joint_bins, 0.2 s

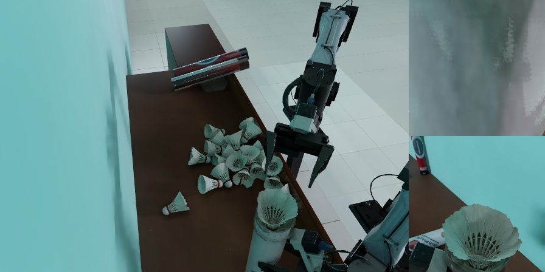R joints 54 95 72 9 1 0, 314 193 432, 59 77 -23, 79 -61 0, 81. L joints 30 107 24 69 72 13, 347 248 250, 74 -66 -7, -67 -75 2, 66. Camera 552 524 875, -17 -72 -68, -97 23 0

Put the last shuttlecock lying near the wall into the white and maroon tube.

121 127 124 117 126 132 225 128 128 128 128 128 128 164
